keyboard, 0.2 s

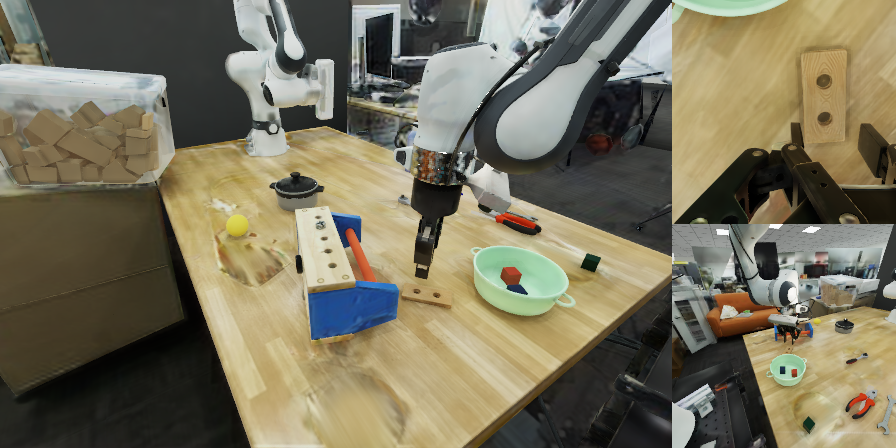R 154 357 481, -2 100 -1, -39 -2 -92, 46. Camera 426, -1 49 87, 100 1 0

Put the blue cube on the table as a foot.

> d39 r21 s4 k3 e15 l1 x3
